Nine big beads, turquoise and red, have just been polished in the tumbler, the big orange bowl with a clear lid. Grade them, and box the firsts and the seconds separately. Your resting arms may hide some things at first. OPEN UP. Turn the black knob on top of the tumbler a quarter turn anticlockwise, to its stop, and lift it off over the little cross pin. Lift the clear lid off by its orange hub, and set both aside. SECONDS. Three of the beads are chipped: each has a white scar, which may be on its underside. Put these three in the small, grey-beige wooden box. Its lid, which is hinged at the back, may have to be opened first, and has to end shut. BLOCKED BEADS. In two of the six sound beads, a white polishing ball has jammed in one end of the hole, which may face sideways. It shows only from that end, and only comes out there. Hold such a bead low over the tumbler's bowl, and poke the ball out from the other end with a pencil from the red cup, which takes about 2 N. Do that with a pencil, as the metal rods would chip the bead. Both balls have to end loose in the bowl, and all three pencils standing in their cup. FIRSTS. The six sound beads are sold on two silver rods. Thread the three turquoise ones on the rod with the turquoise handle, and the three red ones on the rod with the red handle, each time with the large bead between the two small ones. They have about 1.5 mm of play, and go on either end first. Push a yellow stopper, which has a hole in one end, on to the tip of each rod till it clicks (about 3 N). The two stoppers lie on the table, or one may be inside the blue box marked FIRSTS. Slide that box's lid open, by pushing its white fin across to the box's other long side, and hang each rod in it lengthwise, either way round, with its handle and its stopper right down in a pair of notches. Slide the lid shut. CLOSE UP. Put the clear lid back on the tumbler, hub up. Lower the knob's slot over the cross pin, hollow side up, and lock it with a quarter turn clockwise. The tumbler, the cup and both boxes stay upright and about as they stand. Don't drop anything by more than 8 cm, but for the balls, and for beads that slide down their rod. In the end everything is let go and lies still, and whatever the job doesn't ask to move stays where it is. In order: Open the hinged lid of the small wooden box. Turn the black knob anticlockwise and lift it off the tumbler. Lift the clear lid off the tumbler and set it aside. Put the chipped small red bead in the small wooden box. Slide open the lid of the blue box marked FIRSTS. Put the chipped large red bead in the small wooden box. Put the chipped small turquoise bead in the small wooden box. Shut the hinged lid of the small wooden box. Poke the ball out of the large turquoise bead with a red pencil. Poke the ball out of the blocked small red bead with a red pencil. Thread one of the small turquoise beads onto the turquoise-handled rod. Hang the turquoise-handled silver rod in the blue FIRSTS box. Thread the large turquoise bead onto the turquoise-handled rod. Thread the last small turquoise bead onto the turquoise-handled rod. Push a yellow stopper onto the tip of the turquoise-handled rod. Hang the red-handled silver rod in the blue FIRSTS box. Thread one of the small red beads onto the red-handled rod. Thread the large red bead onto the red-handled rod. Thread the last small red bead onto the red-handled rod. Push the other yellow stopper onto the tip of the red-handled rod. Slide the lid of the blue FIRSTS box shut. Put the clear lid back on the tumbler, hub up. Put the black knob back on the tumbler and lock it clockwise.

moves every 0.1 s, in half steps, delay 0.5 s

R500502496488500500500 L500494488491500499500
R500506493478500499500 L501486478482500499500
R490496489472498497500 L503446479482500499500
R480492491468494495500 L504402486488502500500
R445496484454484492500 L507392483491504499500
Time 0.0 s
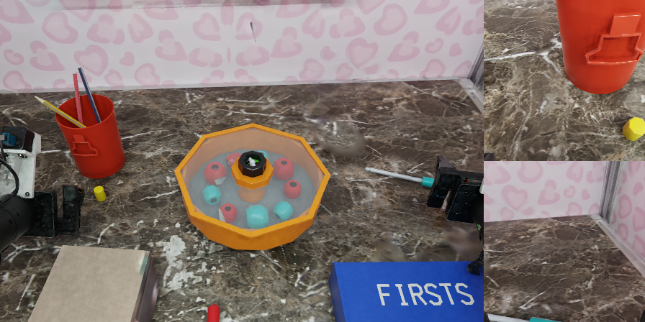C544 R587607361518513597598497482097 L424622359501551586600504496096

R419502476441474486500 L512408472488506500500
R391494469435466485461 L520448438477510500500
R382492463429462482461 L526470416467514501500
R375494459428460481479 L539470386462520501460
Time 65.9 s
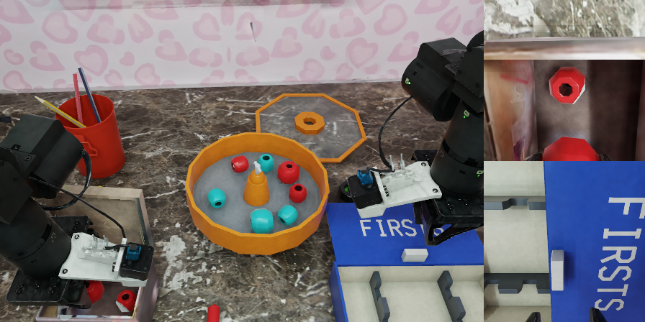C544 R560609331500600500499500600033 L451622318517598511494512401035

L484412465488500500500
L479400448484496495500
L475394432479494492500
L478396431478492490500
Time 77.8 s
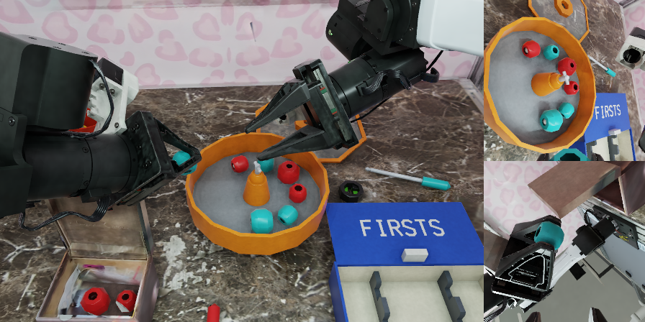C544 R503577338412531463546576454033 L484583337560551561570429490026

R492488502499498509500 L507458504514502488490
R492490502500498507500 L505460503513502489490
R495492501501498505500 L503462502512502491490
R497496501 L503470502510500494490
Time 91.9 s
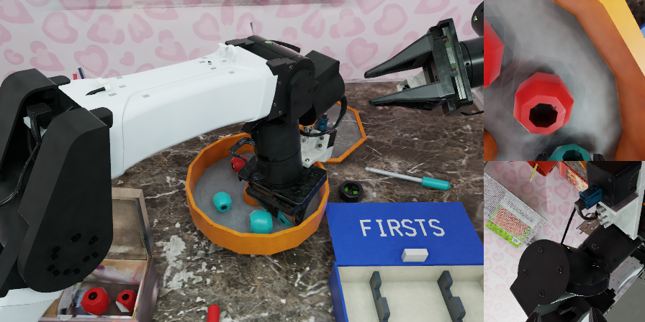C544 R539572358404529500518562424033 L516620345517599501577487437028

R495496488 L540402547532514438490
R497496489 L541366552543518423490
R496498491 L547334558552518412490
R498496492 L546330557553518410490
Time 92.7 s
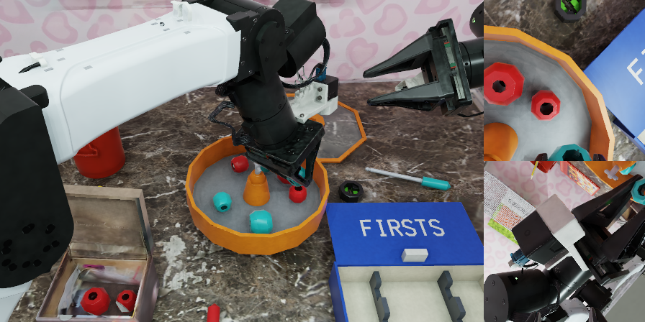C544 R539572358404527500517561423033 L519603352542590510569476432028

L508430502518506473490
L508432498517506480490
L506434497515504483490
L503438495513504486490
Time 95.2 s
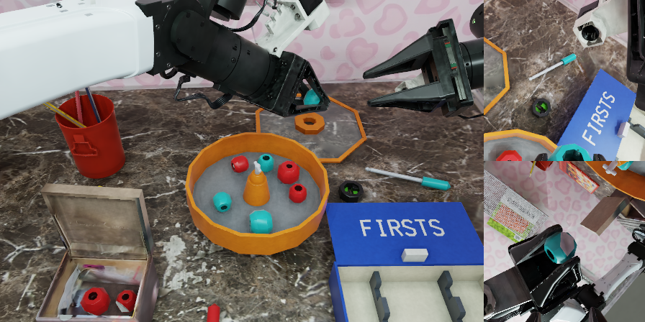C544 R539572357404527500517560422033 L524579360579557524549467419028

L460506461505510512490
L428508430505516519490
L403498401507520523490
L387480388514522524490
L385474384516524523490
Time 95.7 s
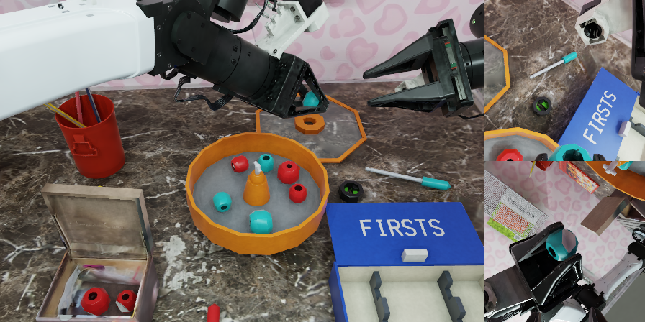C544 R539572357404527500517560422033 L524580360578558524549467420028

L382488385516526528490
L382506385512528530490
L378520387510530534490
L377524386511532537490
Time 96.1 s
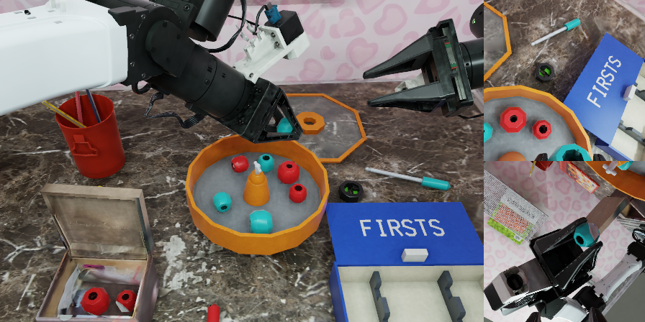C544 R539572357404527500517560422033 L513585352573566519549470418028

L376528390512534539490
L375532392514536543490
L378544403515538546490
L379554413516540549490
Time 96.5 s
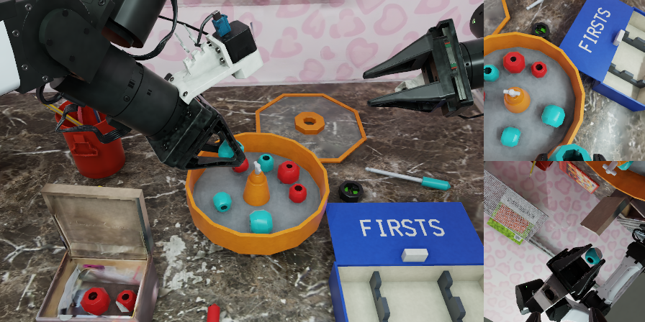C544 R539572357404527500517560422033 L495581336566573518543482412028

L391562436516538549490
L402566457517538550490
L421574481518536548490
L431580499520534549490
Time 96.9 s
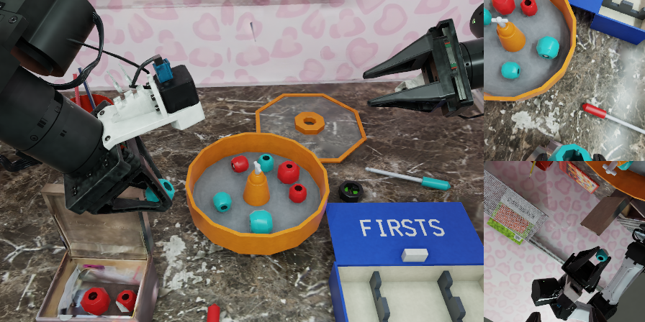C544 R539572357404527500517560422033 L476584323554582516534496406028

L450582517520532544490
L464580530521530540490
L484572532516524528490
L496572526510516518490
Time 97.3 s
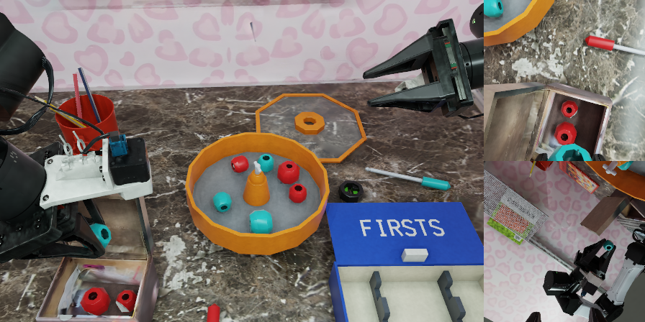C544 R539572357404527500517560422033 L460593315537592516519510402028

L508568518508510507490
L512568514506506501490
L511570502500506500490
L507570492495506501490
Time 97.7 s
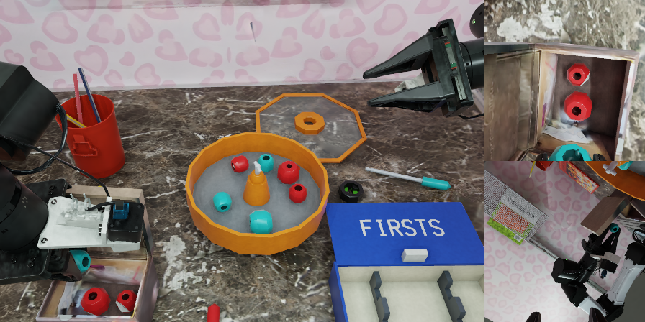C544 R539572357404527500517560422033 L452606317519597518502518402028

L504548489496504502490
L505526491
L506508494
L502504492
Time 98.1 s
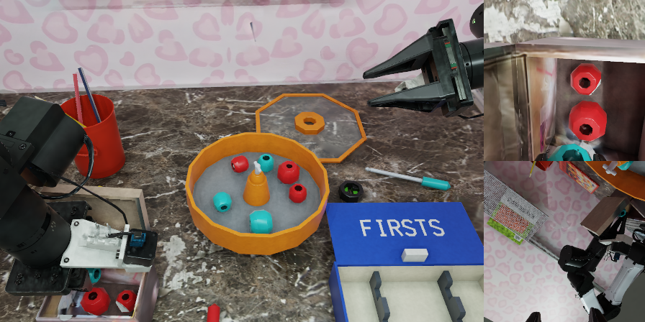C544 R539572357404527500517560422033 L452617320514597519498520402028

L501506487
L502506485
L499506486
L499502490
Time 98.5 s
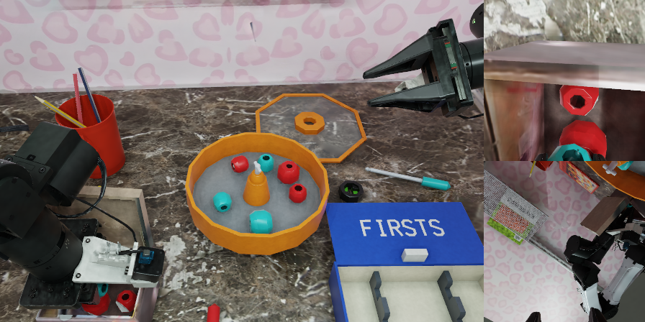C544 R539572357404527500517560422033 L453624320513598518497518402028

L500500493
L499500495
L500500496
hold
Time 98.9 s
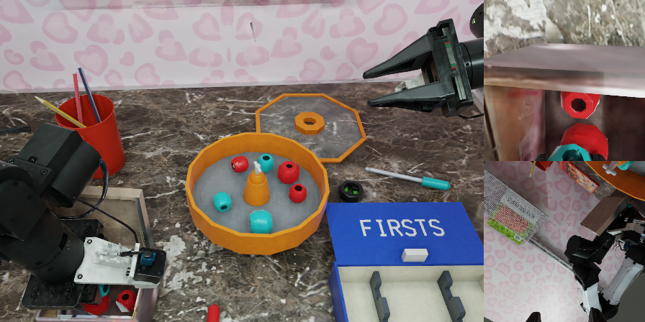C544 R539572357404527500517560422033 L453625319513598518496519402028

hold
L498500492496502500514
L495502488495502501506
L490480478492500502500
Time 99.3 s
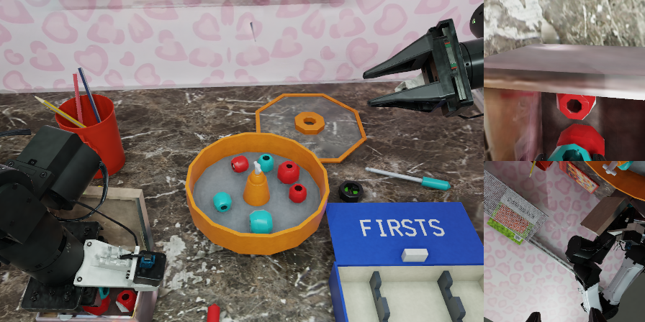C544 R539572357404527500517560422033 L453625319513597518496519402028

L486458473490500501500
L484430472492500502500
L489410480494500499500
L489396484495500501500
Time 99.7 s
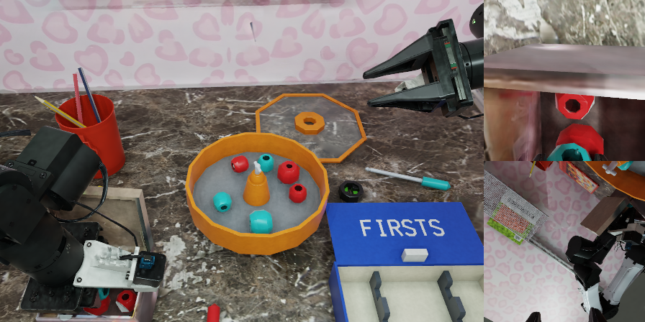C544 R539572357404527499517560422033 L453625318513598517495518402034

L488392481492498502500
L490380485491500504500
L493370489494500503500
L496378502497500505471
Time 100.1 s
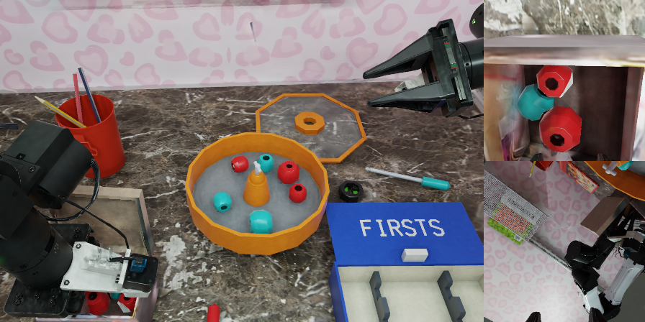C544 R539572357404527499517560422033 L452619315512598514494515401034

L497398512496500507471
L500428528497498510487
L503444543498498511500
L510464559501498510500
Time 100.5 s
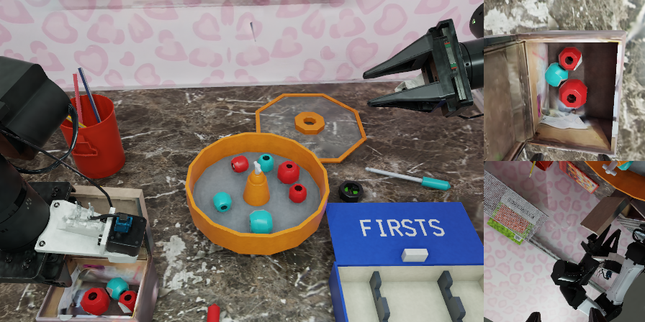C544 R539572357404527499517560422033 L451597315513598516494517402034

L512478570504500509500
L509490552504500509500
L507506548502500508500
L508512546505500507500
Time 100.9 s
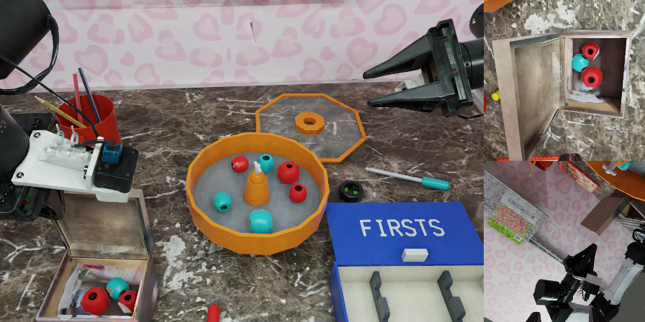C544 R539572357404527499517560422033 L452583320511598518494519402001

L510516550505500507500
L511512548506500506500
L510508546507500504500
L508504542508500502500
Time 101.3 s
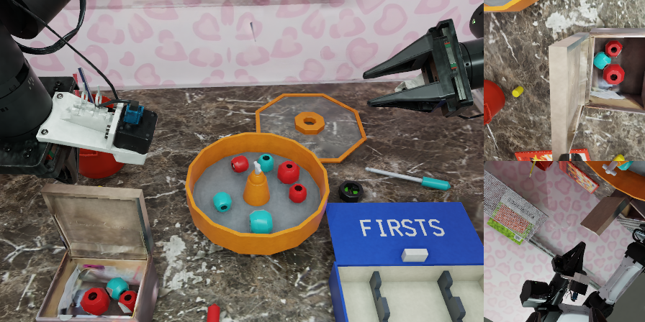C544 R539572357404527499517560422033 L454580328507598519493519402001

L508504537508500502500
L508506537508500502500
L508506535505500503500
L508508535
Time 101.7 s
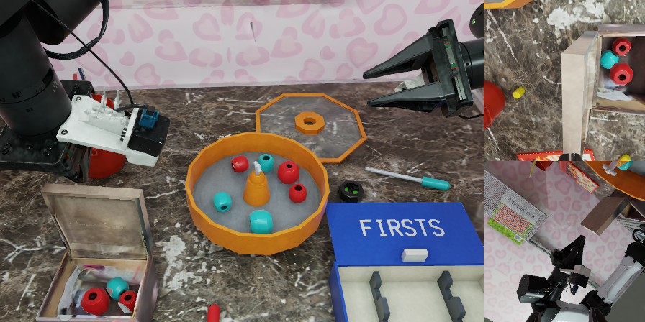C544 R539572357404527499517560422033 L455584332504598517492517402001

L508508535
L506504529506500501500
L506498525506500501500
L504496521506500501500
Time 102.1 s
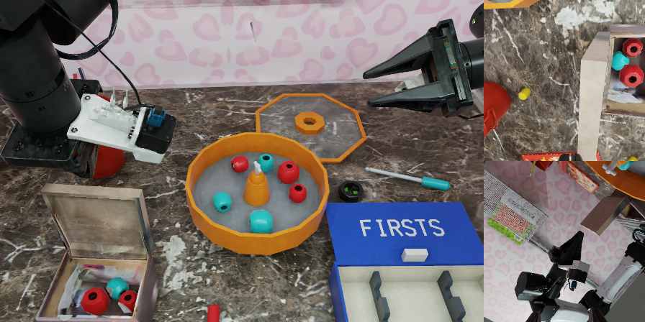C544 R539572357404527499517560422033 L456585335503598518492518402001

L505496519
L503496518
L503496518
L503496515
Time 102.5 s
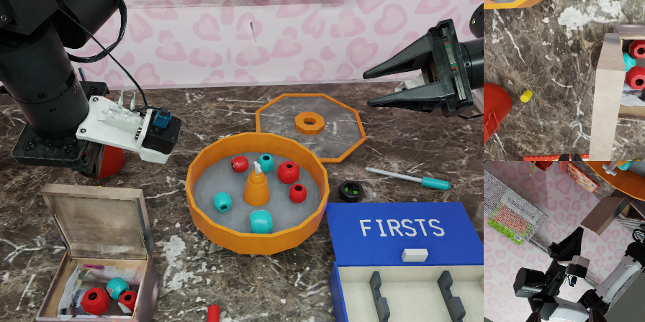C544 R539572357404527499517560422032 L456587337502598518492518402001

L503498511
L501500505
hold
hold
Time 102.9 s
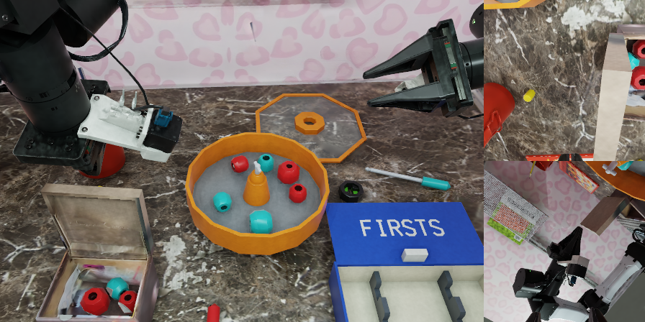C544 R539572357404527499517560422032 L456587337501598519492519402001

hold
hold
L505516507503500499500
L509534517506500497500
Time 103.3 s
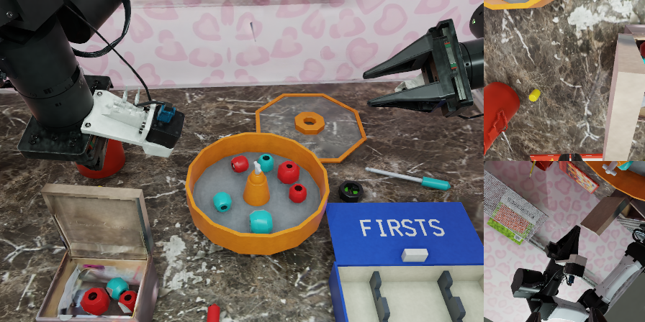C544 R539572357404527499517560422032 L456587339501598520492520402001

L507548509504500498500
L501554494498498499500
L498532476
L496512463500498500500
L494496450
L492486447
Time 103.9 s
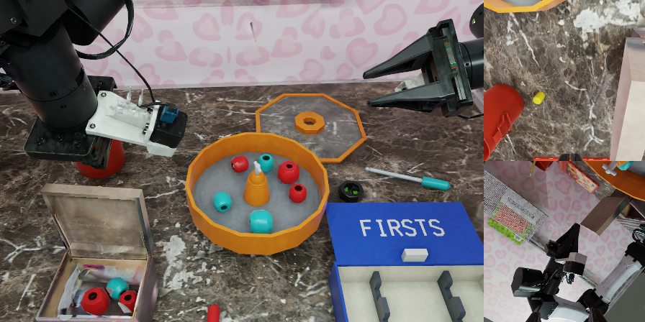C544 R539572357404527499517560422032 L457589341502598522492522403001

L489492443
L490500438
L488510433497494501500
L488516430498494499500
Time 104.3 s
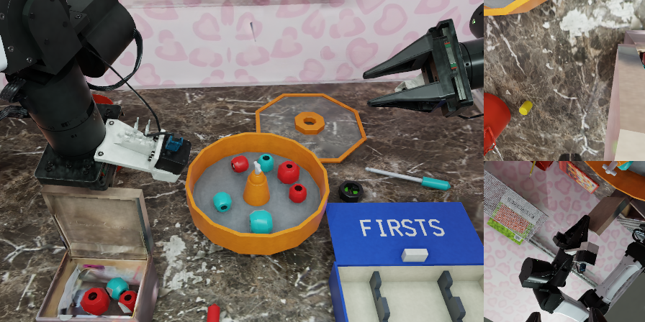C544 R539572357404527499517560422032 L458596338501598520491520402001

L489524428498494499500
L488530430498494499500
L491538437
L491544439
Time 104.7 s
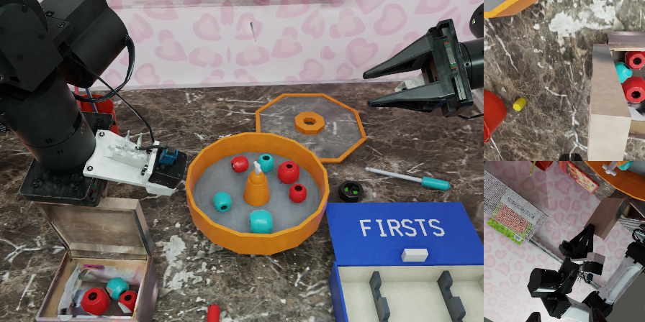C544 R539572357404527499517560422032 L457594331502597523491523403001

L490550446
L491550453499496497500
L491538467
L495532476
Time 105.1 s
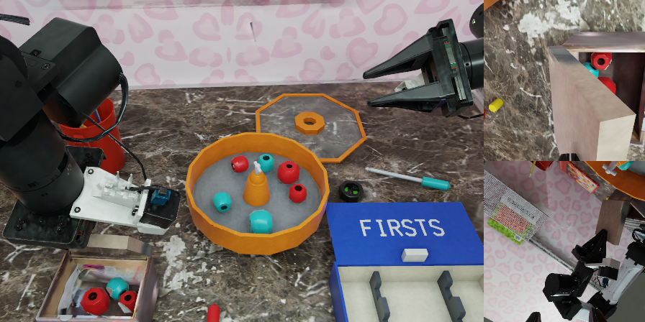C544 R539572357404527499517560422032 L457597321501598522490522403001

L497530482
L495532481501496498500
L496526484
L495522488
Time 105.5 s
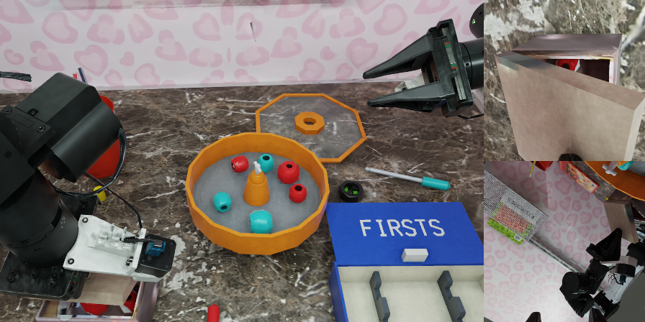C544 R539572357404527499517560422032 L455605312501598520490520403001

L496520491
L493520491
L494520490
L494522490
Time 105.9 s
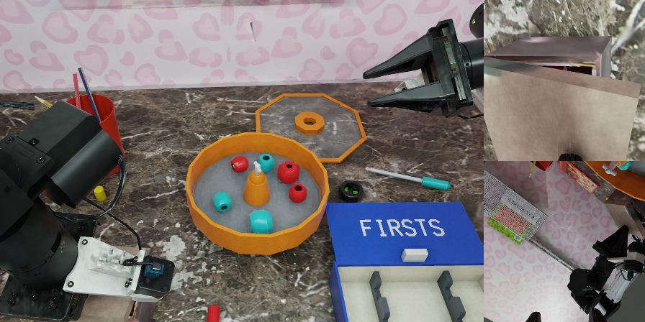C544 R539572357404527499517560422032 L455609310501598520490520403001

L494520490
L493514491
L494508494
L494506494
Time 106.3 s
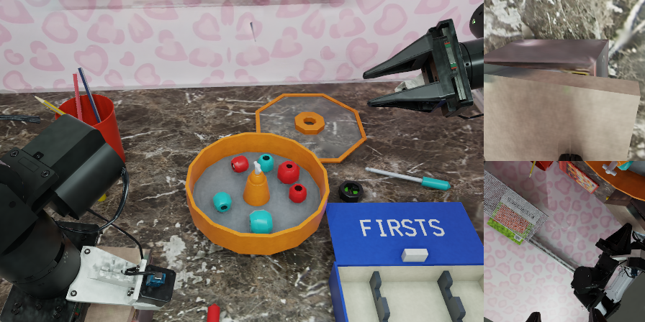C544 R539572357404527499517560422032 L455612309501598520490520403001

L493506491
L493506491
L493506491
L496504495
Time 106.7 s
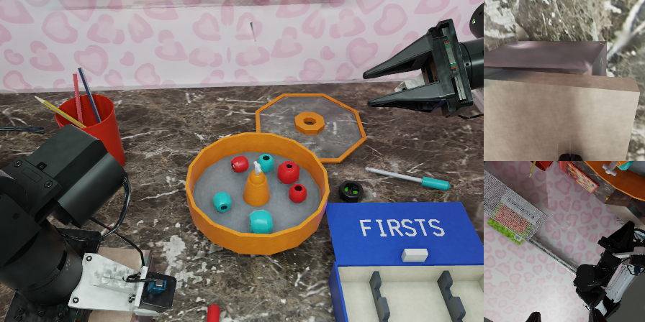C544 R539572357404527499517560422032 L455613309501598520490521403001

L496504495
L496504495
L498504496
L498504496
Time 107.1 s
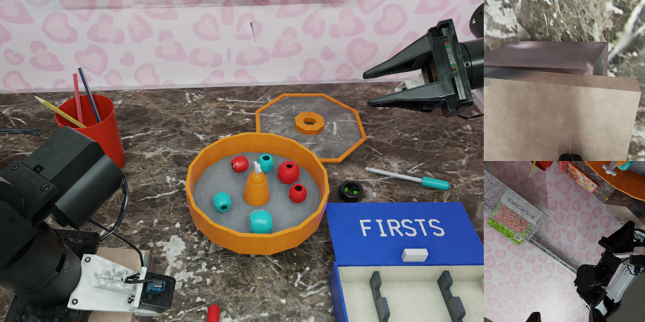C544 R539572357404527499517560422032 L455614308502598522492522403001

L498504496
L498504496
L498504496
L493484489494500503500
L489464484491500507500
L492448490495498501500
L502434508501496494500
L508436535511484481523
L507440551516474472523
L501442570522460459512
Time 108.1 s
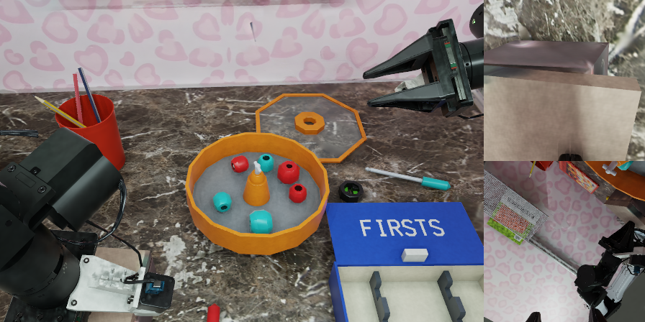C544 R539572357404527499517560422032 L455614308502598521492521403001

L500436588529452450500
L496428602535444444500
L496424609541442443500
L496420614542442441500
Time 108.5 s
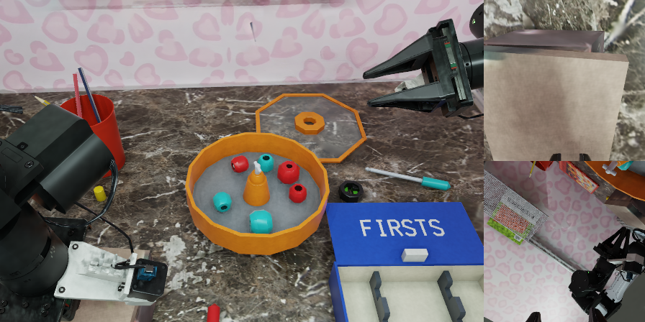C544 R539572357404527499517560422032 L453607308501598520496520402017

L493416614543442442500
L488414616545440443500
L486412615545440443500
L483412615546438446500
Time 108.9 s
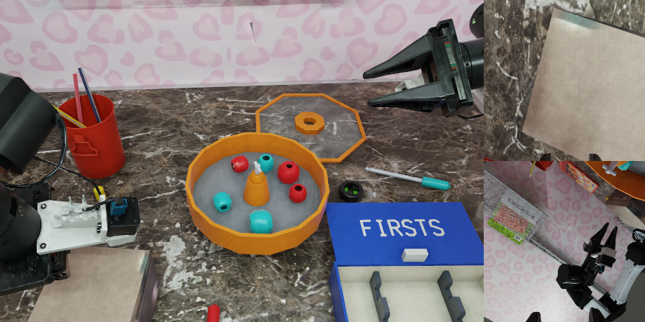C544 R539572357404527499517560422032 L448603318510595530528526408023

L479414615546438446500
L473416614543438446500
L467418613543436446500
L464422609542436448500
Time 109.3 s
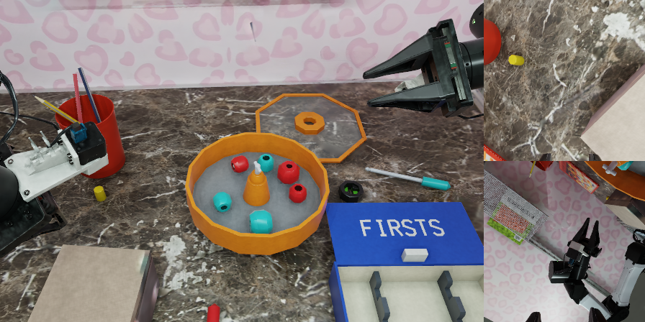C544 R539572357404527499517560422032 L443597332518585550566527430023

L463420606545438450500
L467430592539448460500
L473438577533460471500
L481448556525474482500
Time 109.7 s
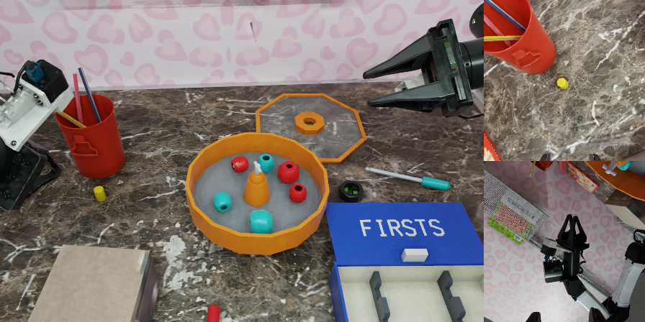C544 R539572357404527499517560422032 L439591344516574565588520456023

L486450540522484490500
L491448532521492496500
L492446530522494499500
L493448528519496499500
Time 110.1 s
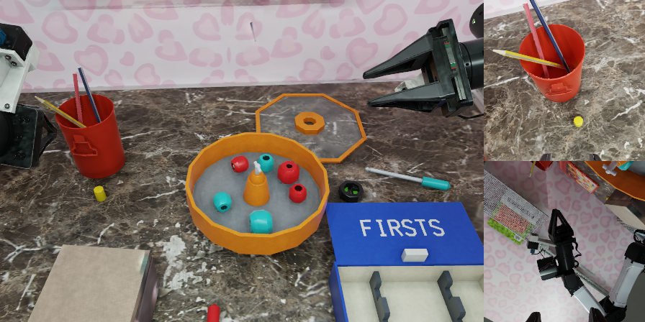C544 R539572357404527499517560422032 L435587355510564577599503484023

L494450526519498499500
L495454525518498501500
L496464519513500501500
L497480510507500500500
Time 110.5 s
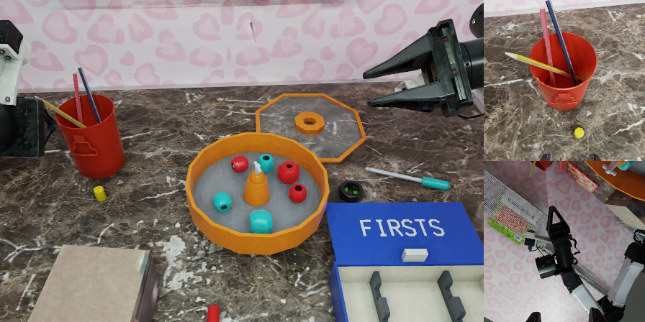C544 R539572357404527499517560422032 L434588358507562578600498492023

L498492503
hold
L504506498
L504504498
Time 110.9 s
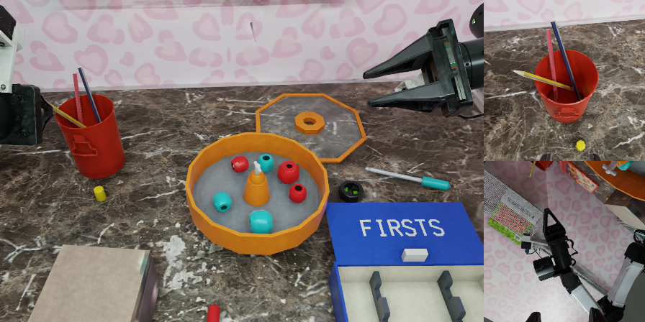C544 R539572357404527499517560422032 L433583361506557582600498493023

L501504498
L501504498
L501504498
L501504498
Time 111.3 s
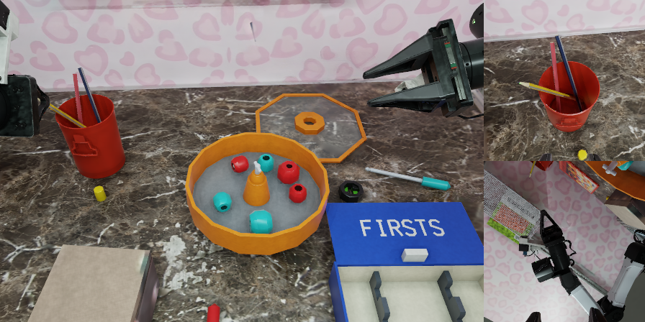C544 R539572357404527499517560422032 L432581362506555584600498494023

L501504498
L501504498
hold
L501502498
L501504498
L501504498
L501504498
L501504498
L496504523503494502500
L492506549507486504500
L487514574507480504490
L483510588509476505491
L482502589513474505495
L487502585513476505500
L490504576510480506500
L494504566507484504500
L494500554507486504500
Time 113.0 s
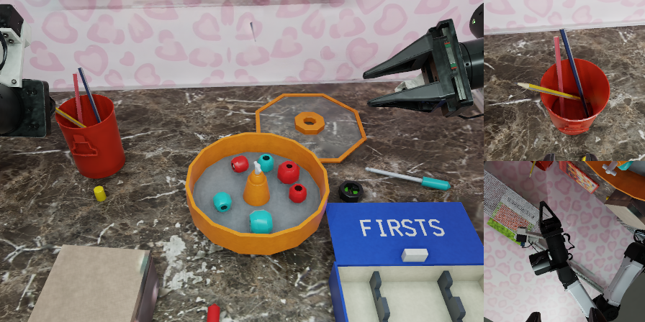C544 R539572357404527499517560422032 L431587368502558582600500498017

L495496541508488502500
L496494535508490502500
L496494530508490502500
L498492531508492502500
